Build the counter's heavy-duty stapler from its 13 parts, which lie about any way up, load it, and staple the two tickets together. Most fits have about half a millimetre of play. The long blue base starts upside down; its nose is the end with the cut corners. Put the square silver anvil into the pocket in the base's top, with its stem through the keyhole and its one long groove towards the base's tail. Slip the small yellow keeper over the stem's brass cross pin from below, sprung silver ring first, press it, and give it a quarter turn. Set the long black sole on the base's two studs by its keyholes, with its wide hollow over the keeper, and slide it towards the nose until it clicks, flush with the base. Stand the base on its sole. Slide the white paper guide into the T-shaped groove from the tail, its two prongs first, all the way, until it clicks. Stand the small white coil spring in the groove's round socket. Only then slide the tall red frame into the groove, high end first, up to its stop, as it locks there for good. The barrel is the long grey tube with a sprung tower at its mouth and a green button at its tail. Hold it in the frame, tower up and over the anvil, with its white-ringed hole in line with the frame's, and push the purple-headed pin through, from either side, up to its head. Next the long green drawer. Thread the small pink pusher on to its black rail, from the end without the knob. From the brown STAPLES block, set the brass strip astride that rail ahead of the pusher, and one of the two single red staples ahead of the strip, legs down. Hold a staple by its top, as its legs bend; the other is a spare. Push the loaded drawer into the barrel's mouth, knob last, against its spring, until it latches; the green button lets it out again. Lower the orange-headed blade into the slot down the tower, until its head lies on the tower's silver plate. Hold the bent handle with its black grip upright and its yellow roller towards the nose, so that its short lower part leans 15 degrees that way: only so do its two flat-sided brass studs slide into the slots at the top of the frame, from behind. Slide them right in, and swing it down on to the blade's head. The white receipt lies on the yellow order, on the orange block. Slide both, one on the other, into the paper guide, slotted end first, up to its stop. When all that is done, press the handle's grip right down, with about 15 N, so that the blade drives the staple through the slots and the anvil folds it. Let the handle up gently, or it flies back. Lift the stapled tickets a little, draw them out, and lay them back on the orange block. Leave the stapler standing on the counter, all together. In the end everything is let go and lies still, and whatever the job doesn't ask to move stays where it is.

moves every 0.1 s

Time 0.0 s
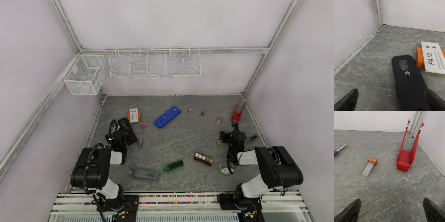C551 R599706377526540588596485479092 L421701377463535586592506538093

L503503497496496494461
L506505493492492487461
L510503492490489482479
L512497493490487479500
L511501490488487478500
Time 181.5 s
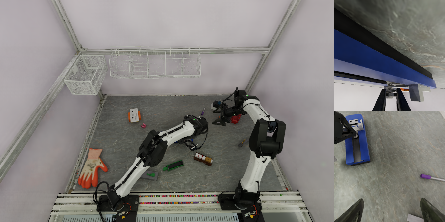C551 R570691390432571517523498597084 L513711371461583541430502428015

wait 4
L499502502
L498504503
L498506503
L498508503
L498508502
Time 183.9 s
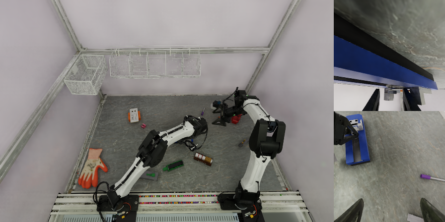C551 R570691390432571517523498597084 L513712371461583541429502429032

R508501505499508499484 L503494493
R516502510498517498484 L507487486498498500500
R523502513498524497492 L511481483498497497500
R530496517499528496500 L514479482497496493500
R533488520502529496500 L509486484494494487540
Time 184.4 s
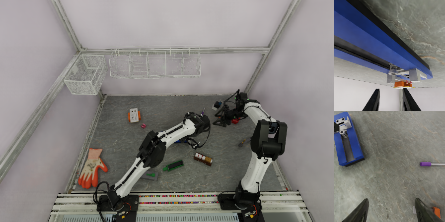C551 R575696391437574524541506591068 L516704369464584541431505428041

R534485522503530496500 L504488488491492482540
R533487521502530496500 L497486491490490478540
R534488521501530496500 L492482494490489475520
R535488521501530496500 L488484496491489473511
R536487521502531496500 L489488497491490472500
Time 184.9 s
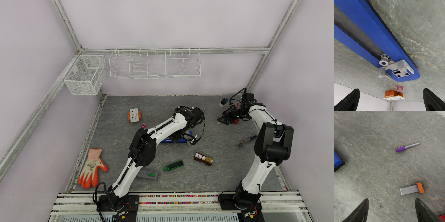C551 R585696395449577539569509572068 L510699367478594526442509419089

R536487520502531495500 L489493497491491472500
R536485519502531495500 L491495499491492472500
R536485520502531495500 L490497501492492471500
R537485519502532495500 L489497502492493471500
R538486518502532495500 L489497503493493470500
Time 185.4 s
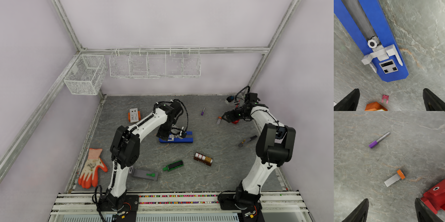C551 R595697399467582547589510545068 L497698368501599513459512410089

R538486517502532495500 L489497504493494470500
R537486518502531495500 L490499504494494470500
R535486519503531495500 L491500504494494470500
R535486521503531494500 L494502504494494470500
R536486523504532494500 L495501505494494469500
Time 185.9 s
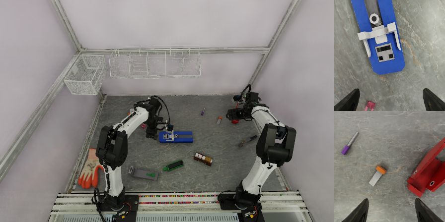C551 R605698400486586549599509512068 L485700370527596504477511403089

R536488524504532493500 L498502505494494469500
R535493523502532494500 L499502504495494469500
R534497522501532494500 L504503503495493469500
R531497521501532494500 L507504503494493468500
R528497520502532494500 L513506503494492468500
